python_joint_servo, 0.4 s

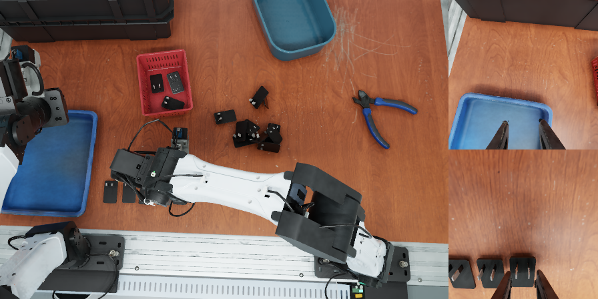R joints 73 124 94 -57 7 74, 145 93 31, 13 1 -99, -2 -100 -1, 26. L joints 10 65 43 -33 0 0, 293 350 131, 56 10 -82, 17 -99 0, 30. Camera 8 4 855, 26 -1 -96, 4 -100 2
right.servo_j([1.270, 2.166, 1.633, -0.992, 0.129, 1.284])
right.gripper.move(0.026)
left.servo_j([0.177, 1.132, 0.751, -0.578, 0.006, -0.002])
left.gripper.move(0.030)

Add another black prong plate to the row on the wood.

right.servo_j([1.276, 2.132, 1.686, -1.080, 0.129, 1.289])
left.servo_j([0.035, 1.163, 0.792, -0.633, -0.077, -0.121])
left.gripper.move(0.038)
